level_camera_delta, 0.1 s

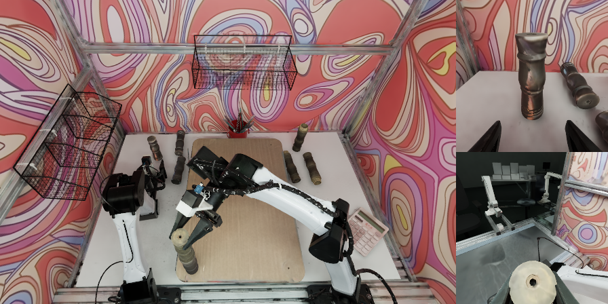R -103 537 184, -56 17 -81, -82 -2 57, 37. L -319 841 622, -9 8 99, 100 0 9, 65. Camera 894, 0 78 63, 100 -1 0

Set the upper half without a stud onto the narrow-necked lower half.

R499508501500502496494 L500500500500500500501
